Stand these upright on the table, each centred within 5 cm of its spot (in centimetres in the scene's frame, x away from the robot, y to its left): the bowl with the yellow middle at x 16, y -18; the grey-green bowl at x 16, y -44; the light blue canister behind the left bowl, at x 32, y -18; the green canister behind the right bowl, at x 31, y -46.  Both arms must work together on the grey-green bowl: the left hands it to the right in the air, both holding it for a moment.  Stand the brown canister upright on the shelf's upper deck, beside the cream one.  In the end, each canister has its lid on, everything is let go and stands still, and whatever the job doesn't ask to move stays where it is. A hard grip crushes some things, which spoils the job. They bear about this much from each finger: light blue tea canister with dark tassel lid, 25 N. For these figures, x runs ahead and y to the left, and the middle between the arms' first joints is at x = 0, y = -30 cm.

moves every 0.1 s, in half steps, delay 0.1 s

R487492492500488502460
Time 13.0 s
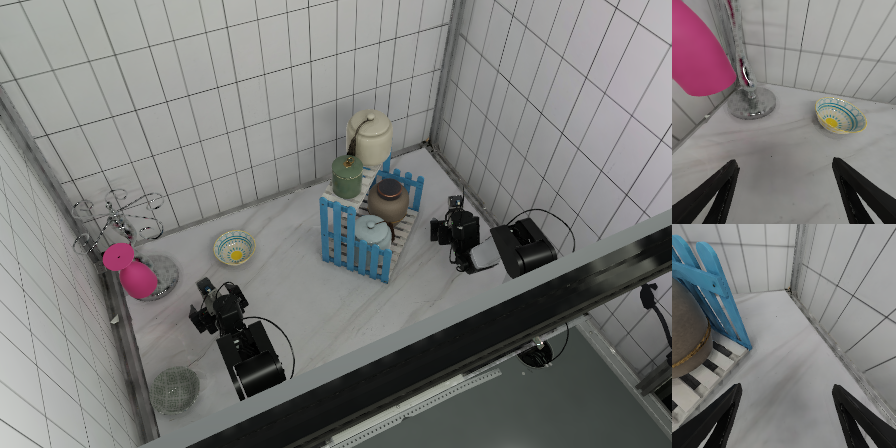C552 R583814504497542591600493506093 L415805435446534577580492559093

R471484484500478502460
R456474474503464504475
R443462470503454504500
R438462465503448504500
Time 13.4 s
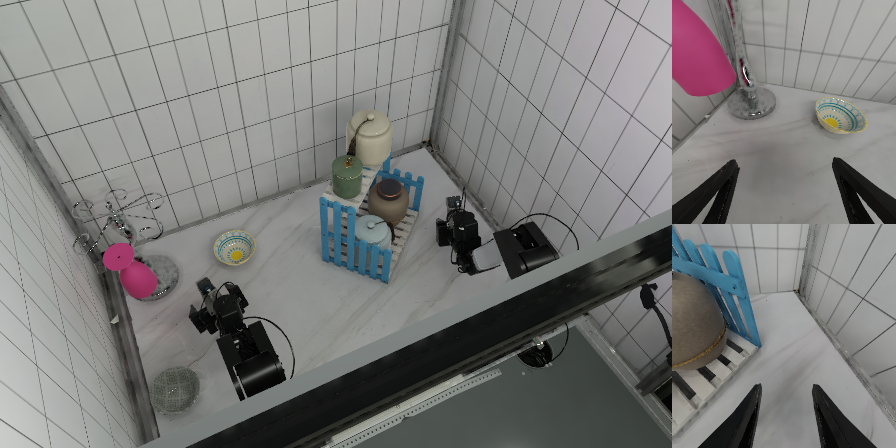C552 R579812502488542590599495516052 L415805435446534577580492559093

R432466462501444504500
R433472459500444502500
R433476457498444502500
R433474455498442502500
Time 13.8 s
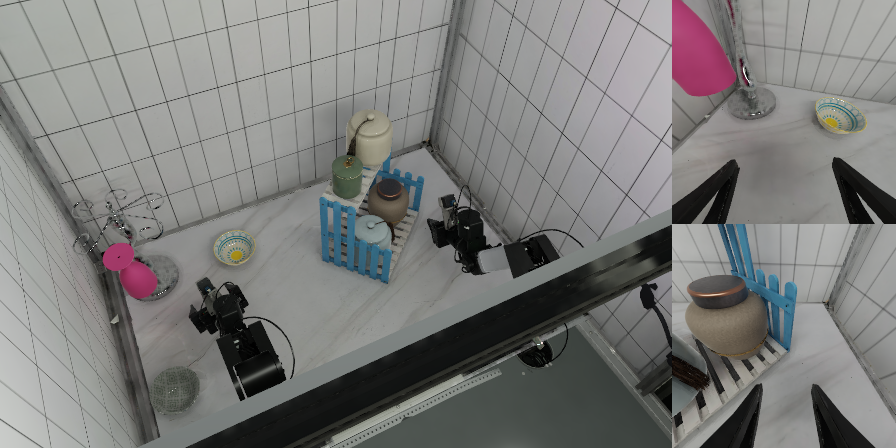C552 R570805497464539585592497540051 L415805435446534577580492559093

R431468458501442504500
R431458460503442506500
R428450464505442507500
R430444464507442507500
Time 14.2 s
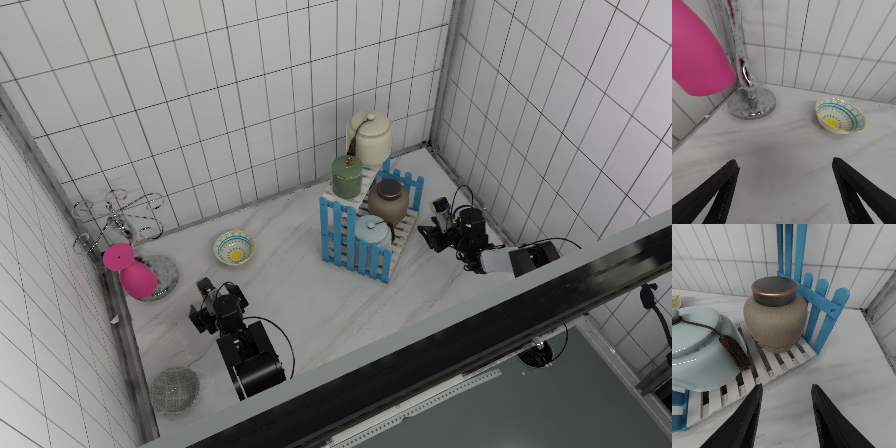C552 R562803491443540572578501562051 L415805435446534577580492559093

R432446462507442507500
R431446458507442507500
R433448457507442507500
R451458467505456505500
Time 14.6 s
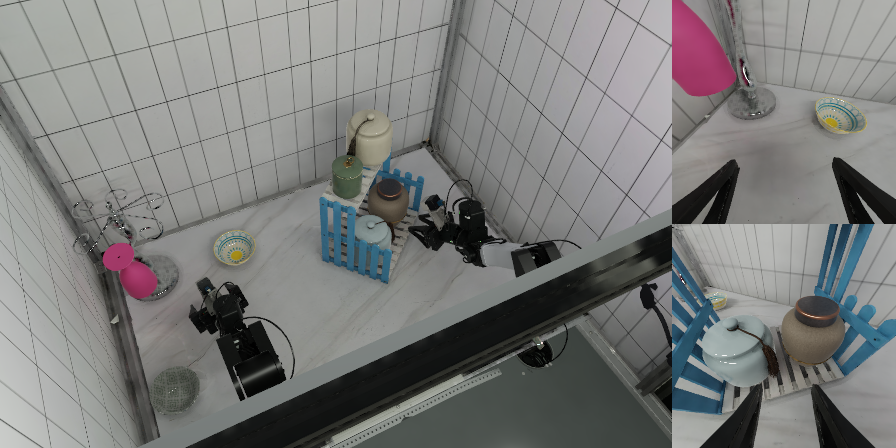C552 R553797486425536556560502580051 L415805435446534577580492559093

R455466468503460506500
R459476468501462504500
R459478470501464504500
R462476473503468504500
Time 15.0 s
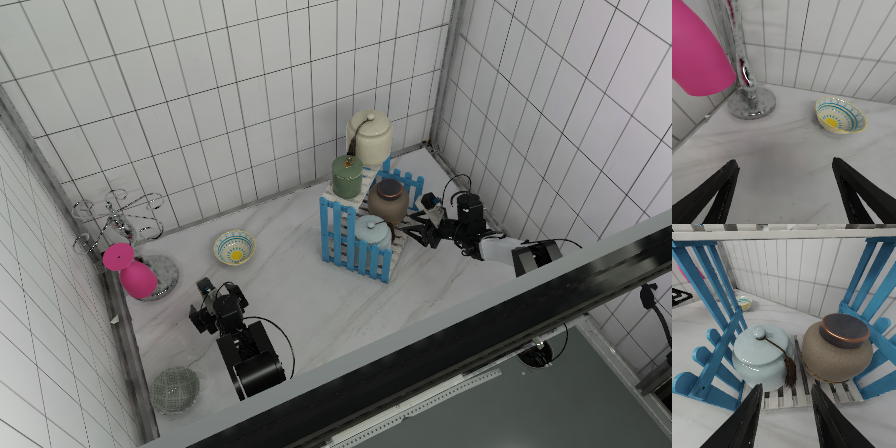C552 R548793483416534542546502589051 L415805435446534577580492559093

R473480480502476502500
R475480481502480502500
R478482485502482502500
R475480483502480502500
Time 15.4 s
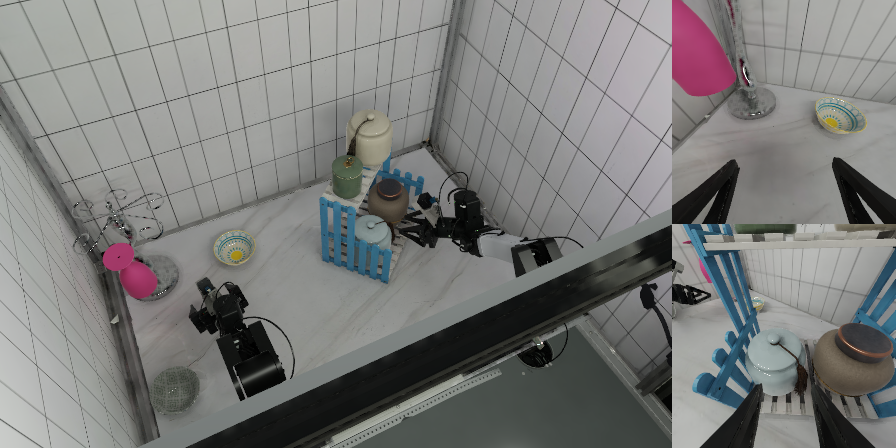C552 R545791480412533534537502593051 L415805435446534577580492559093

R476480485503480504500
R478480485503480504500
R480482487501482504500
R484484488500486502500
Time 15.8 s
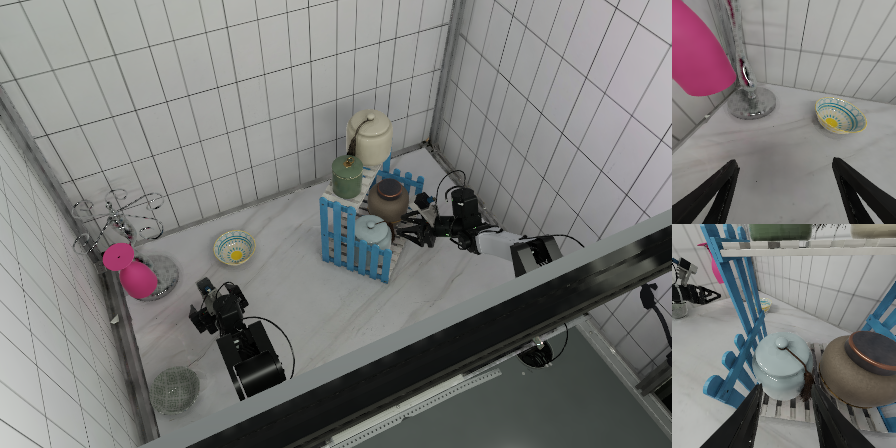C552 R543790479410532529531502595051 L415805435446534577580492559093

R487486492502490502500
R491486493502492502500
R491486493502492502500
R491488495502492502500
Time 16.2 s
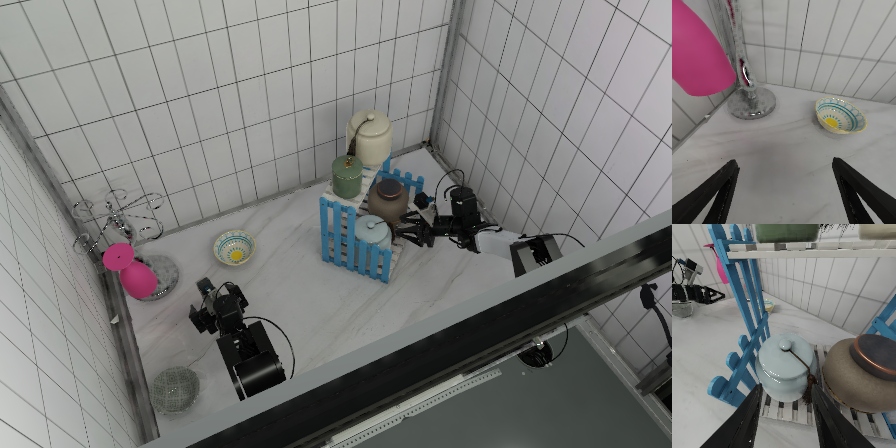C552 R542790478409532526528503596051 L415805435446534577580492559093

R493488495502494502500
R495494497
hold
hold
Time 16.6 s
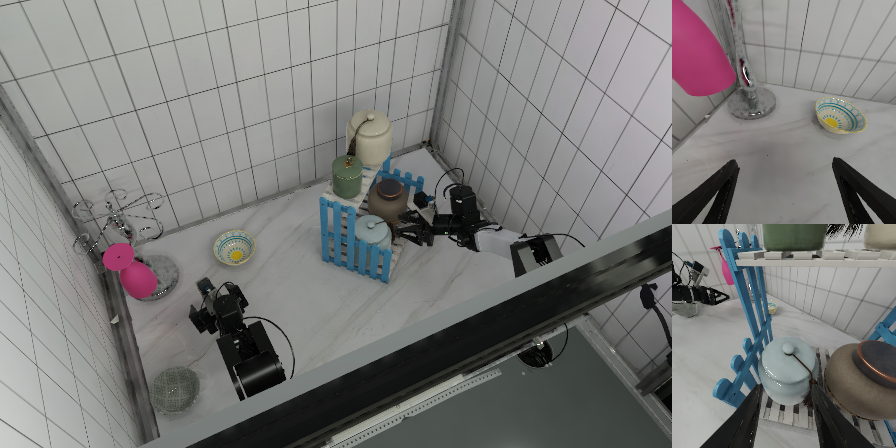C552 R541789478408531524526502597051 L415805435446534577580492559093

hold
hold
R485506508
R468514517
R449520526
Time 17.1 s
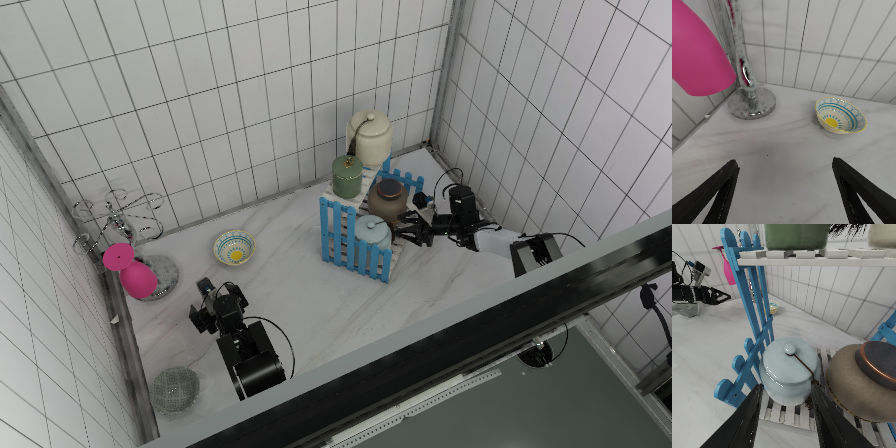C552 R540789477408531522524502597051 L415805435446534577580492559093

R441520535502506500500
R441512539504510501495
R443506541507512503495
R455502537507512503494
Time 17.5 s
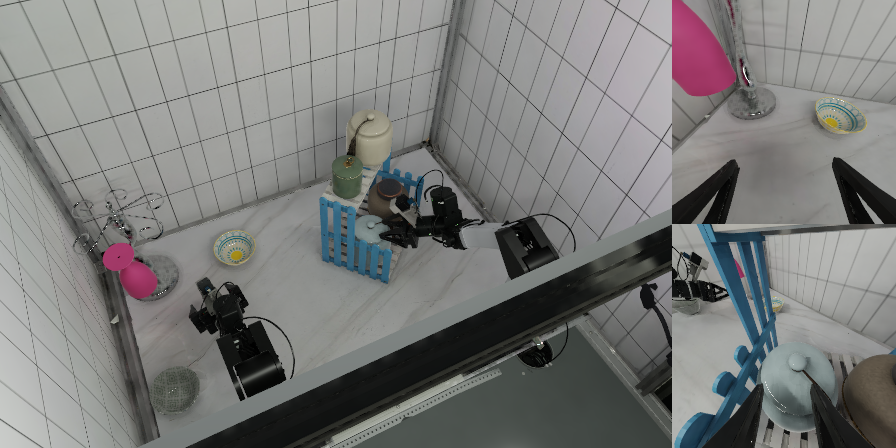C552 R530795479407533518521504598048 L415805435446534577580492559093

R463500534507512503494
R468498531505512503494
R470500529505510503494
R481498523505510503494
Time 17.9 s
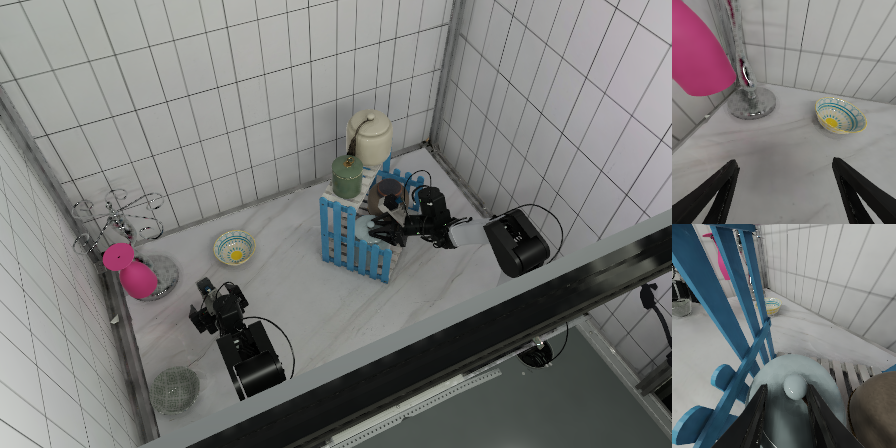C552 R523796482408533520522503598040 L415805435446534577580492559093

R493498519503508504494
R500500514500508502494
R502500512500508502494
R501500510500506502494
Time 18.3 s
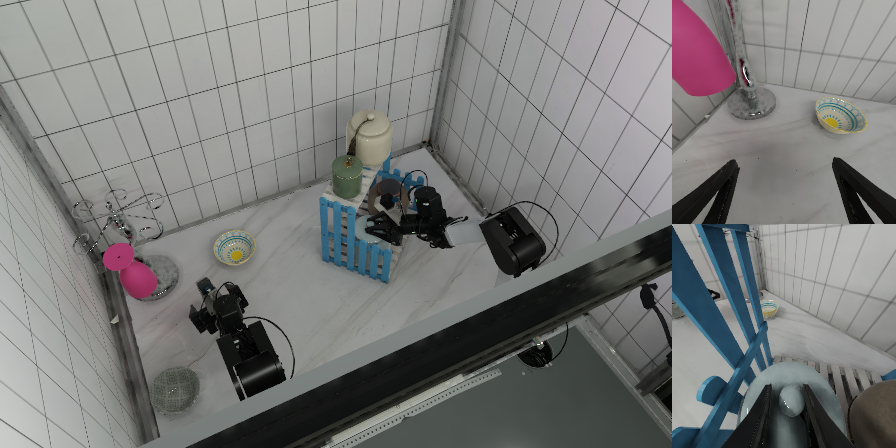C552 R521796483408532521523502597031 L415805435446534577580492559093

R501500508500506502494
R501500506500504502494
R501500504500502502494
R500500502500502500495
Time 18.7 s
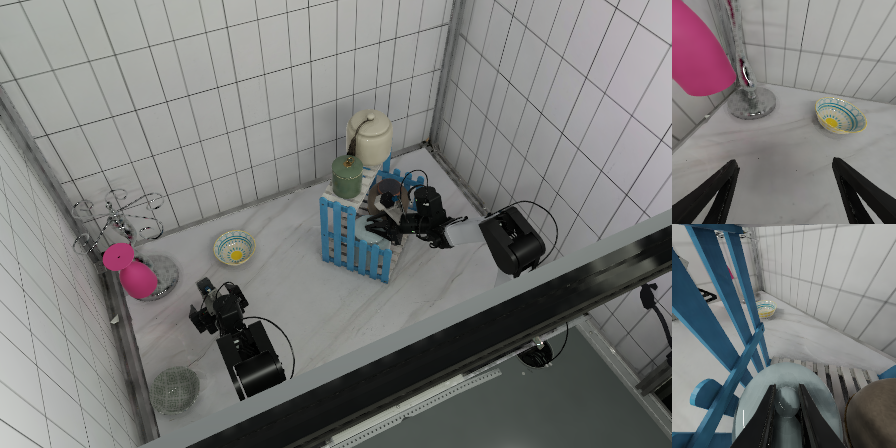C552 R521796484408532523525502597023 L415805435446534577580492559093

hold
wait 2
R502488502502500502495
R502474502504500501507
R501460504507500503500
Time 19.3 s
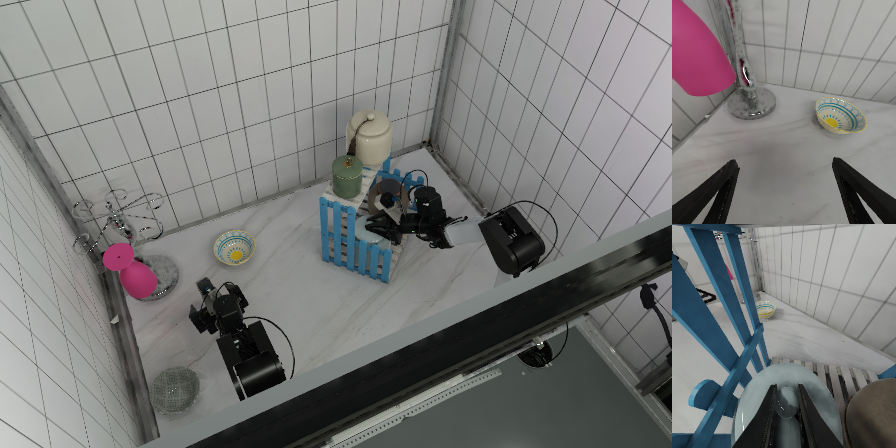C552 R521796484408531523525502597022 L415805435446534577580492559093

R501448506507500503500
R501436506509500505500
R501424508511500506500
R499424508513500508500
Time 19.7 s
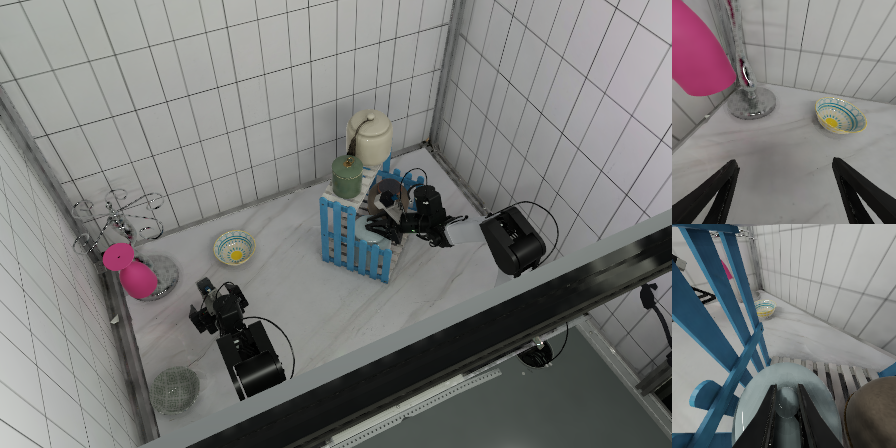C552 R521796484409533523526504597022 L415805435446534577580492559093

R499426508516500510500
R497426509518498512500
R497428509518498512500
R496428511518498512500
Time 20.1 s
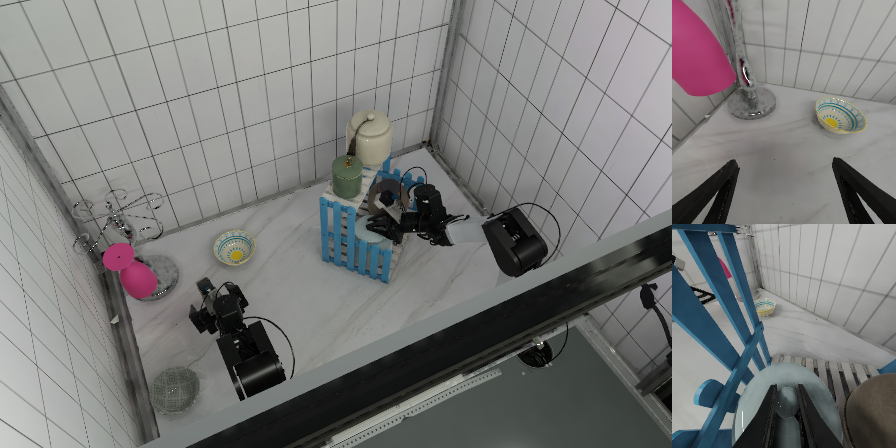C552 R522796484409535523526505596022 L415805435446534577580492559093

R495428509518498512500
R495430509518498512500
R495442507518498512500
R497466505511498506500
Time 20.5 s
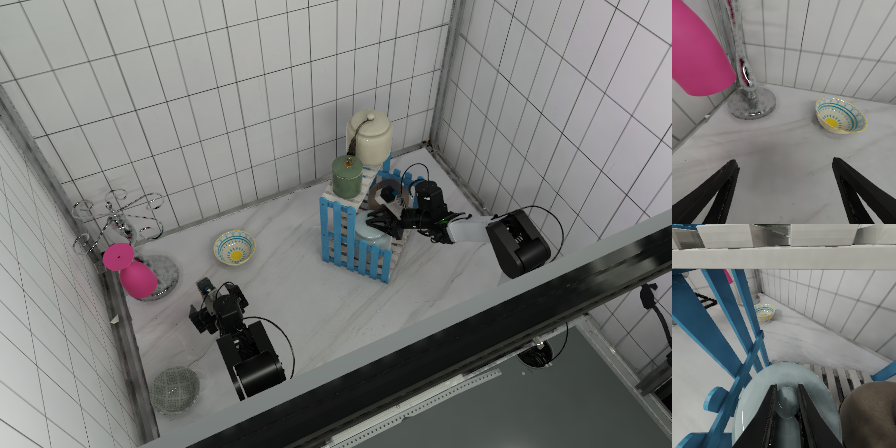C552 R521790485408532525526502596022 L415805435446534577580492559093

R496488501507498503500
hold
hold
hold
hold
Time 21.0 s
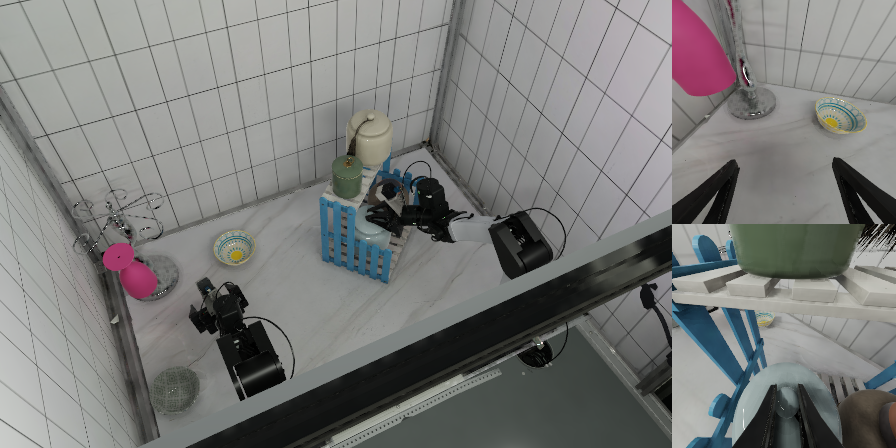C552 R521787485408529525526499597022 L415805435446534577580492559093

hold
hold
R500504500
R500506500
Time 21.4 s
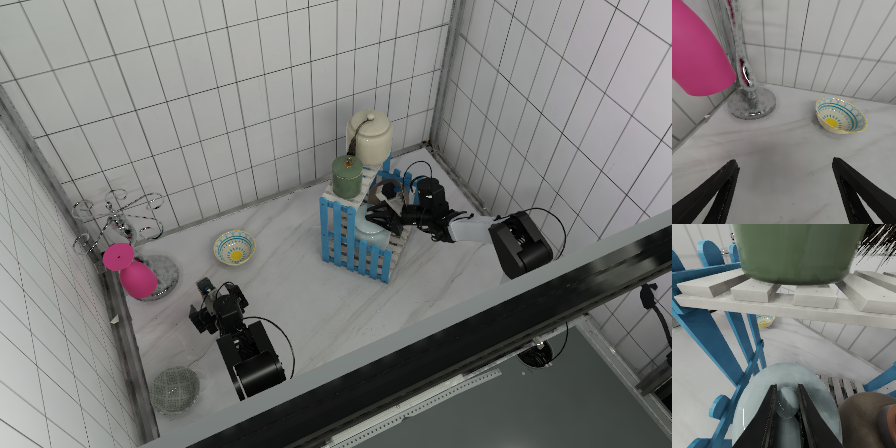C552 R521786485407528525526498597022 L415805435446534577580492559093

R500506500
R506504499498500498500
R512504498496500499500
R521502495493500497500
R529502492491500495500
R539500488491500495500
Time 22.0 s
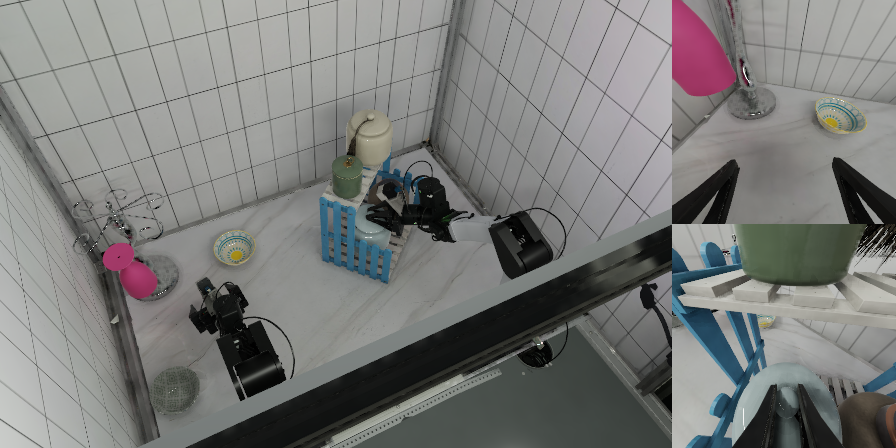C552 R521786485407528525525498597022 L415805435446534577580492559093

R542500482491500495500
R541502478491498495500
R543512473491498495500
R542522471487496494500
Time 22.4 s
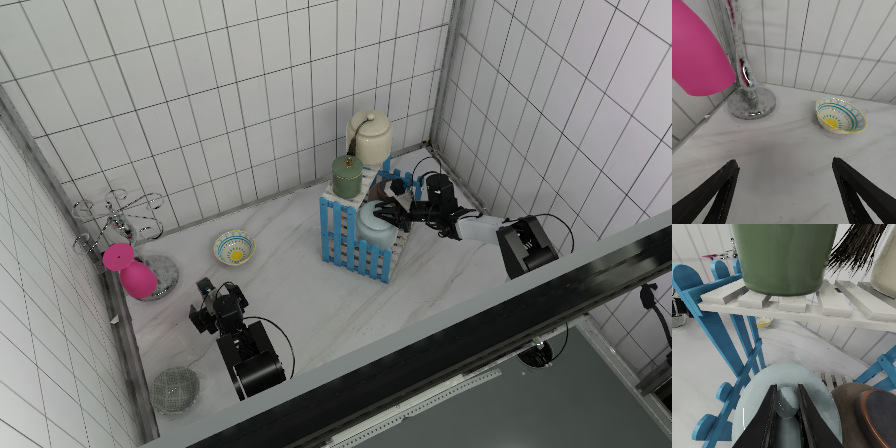C552 R527782486407527526526497597022 L415805435446534577580492559093

R544528469487498494500
R544528469487498494500
R546526467487496494500
R548522469487496496500
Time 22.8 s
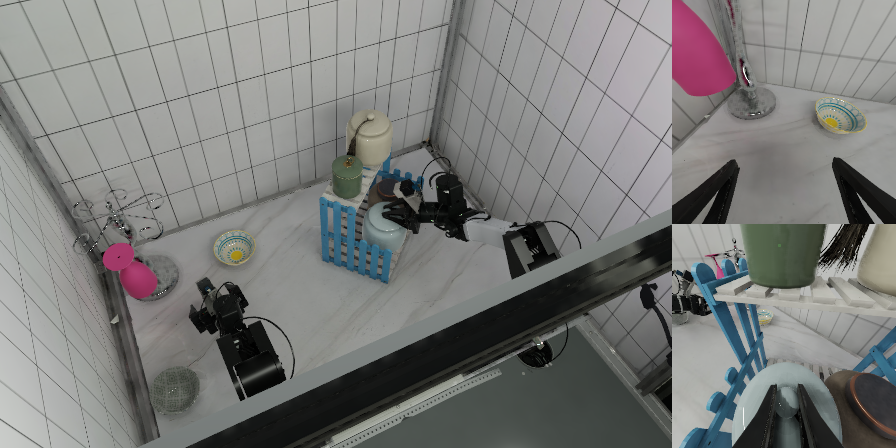C552 R533783485408528526526498596022 L415805435446534577580492559093

R550524466487496496500
R553526462487496496500
R557528459487494496500
R567530450485494496500
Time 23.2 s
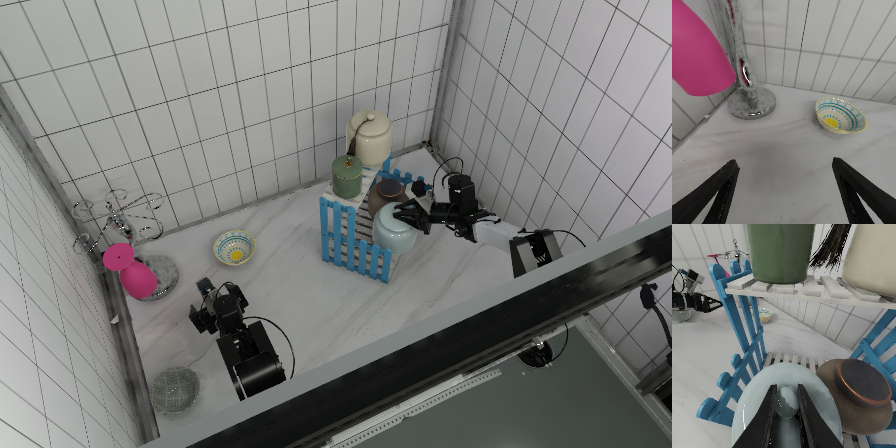C552 R540782484408528527527497596022 L415805435446534577580492559093

R576530440485492496500
R571532435483492496500
R560532416481490497500
R550534400480488499500
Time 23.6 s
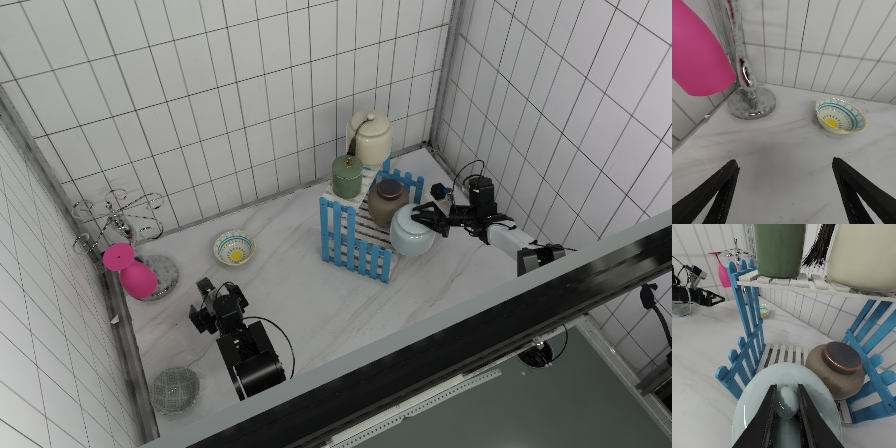C552 R552781481409528529529494596022 L415805435446534577580492559093

R544536390478488499500
R525534381476488502500
R506534376474488502500
R493536372472488504500
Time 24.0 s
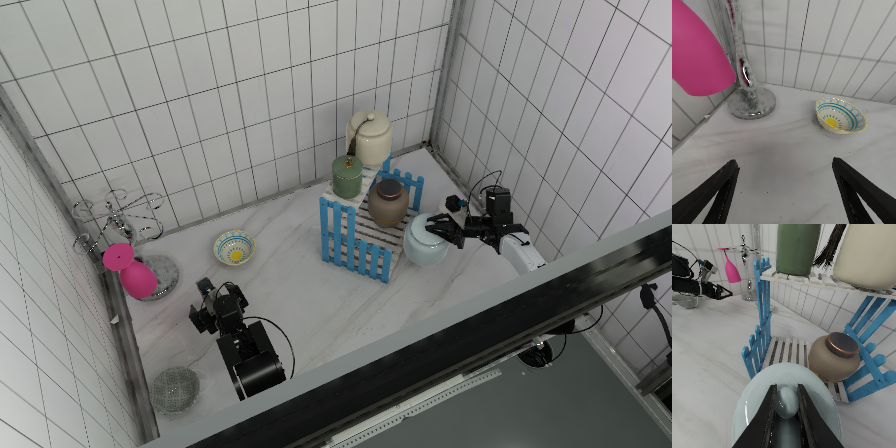C552 R560780470409529530528490595022 L415805435446534577580492559093

R482534375470488504500
R474534379470490504500
R471534387466494503500
R462540405465500499500
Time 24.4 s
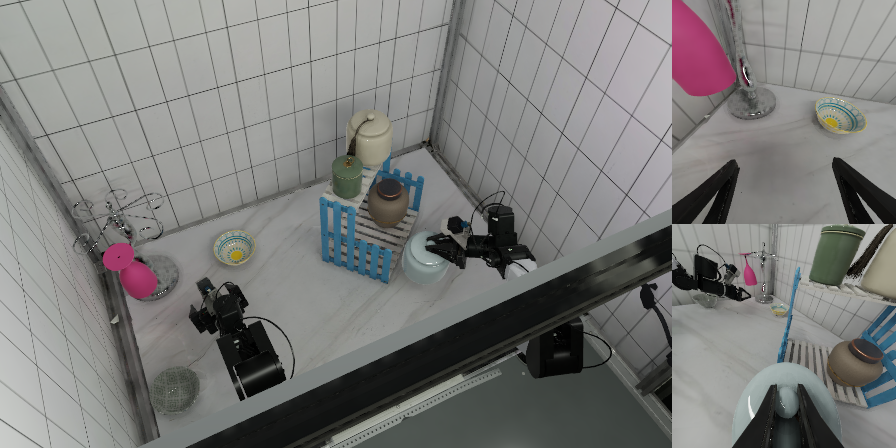C552 R557779452407526525522487597022 L415805435446534577580492559093

R452544424463504497500
R449548441465510495500
R444546466469518493500
R440538489476526491500
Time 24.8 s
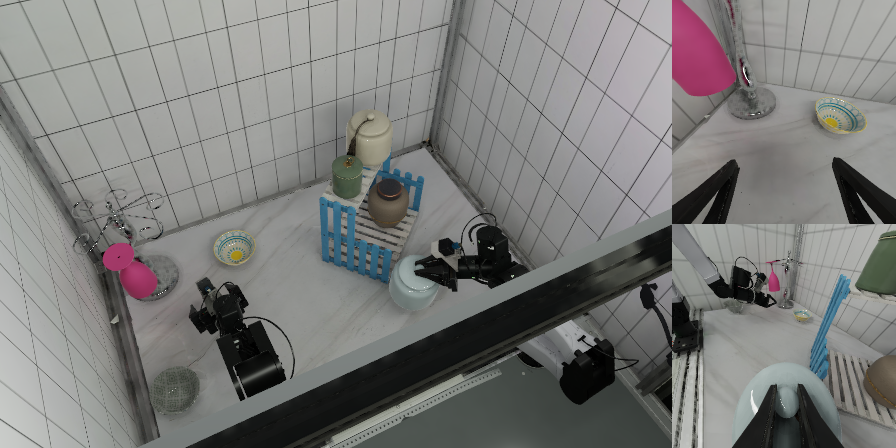C552 R548779434404526513512493599022 L415805435446534577580492559093

R436530503485530494500
R428526521489532496500
R424524532493532497500
R422516536496530501500
